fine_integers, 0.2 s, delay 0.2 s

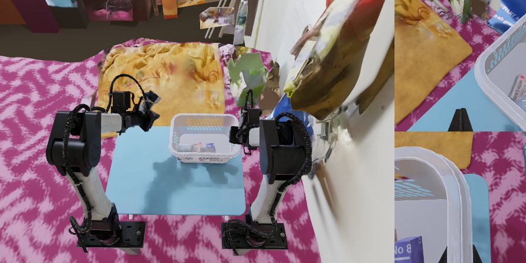R 395 -208 102, 57 13 -81, -1 -99 -17, 15. L 441 123 165, 55 -58 -60, -71 -70 2, 0. Camera -150 -42 952, 55 0 -83, 1 -100 1
39506,-20832,10216,-28484,916,-8891,1487,44072,12316,16540,23346,-9695,11521,0

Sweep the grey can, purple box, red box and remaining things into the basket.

39125,-20876,9956,-28585,873,-8678,5450,44054,12317,16521,23348,-9666,11507,5443
